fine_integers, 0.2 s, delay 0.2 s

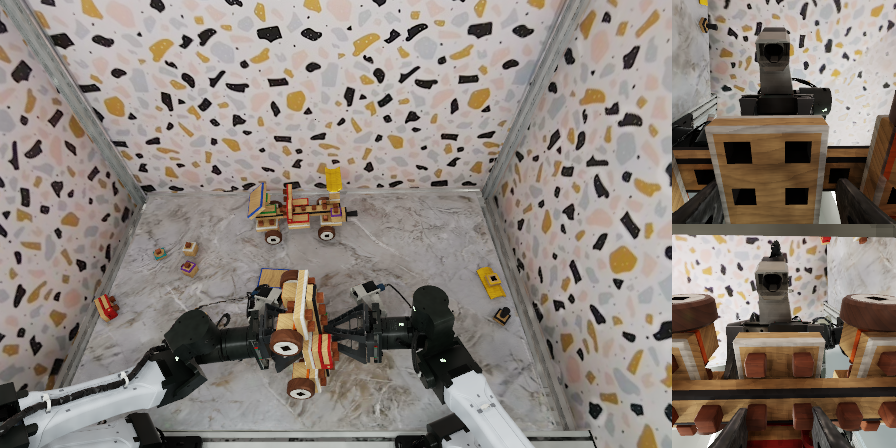R 155 -80 258, 0 100 -5, -15 -5 -99, 45. L 154 -30 262, 10 -99 4, 15 6 99, 76. Camera -118 -107 907, 63 2 -77, 0 -100 -3
15461,-7979,25786,-16154,1264,1177,4518,15366,-3039,26183,15153,1917,-444,7572

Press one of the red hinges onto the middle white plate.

15667,-8134,25663,-16161,1411,1091,0,15494,-3025,25465,15347,2024,-476,7618
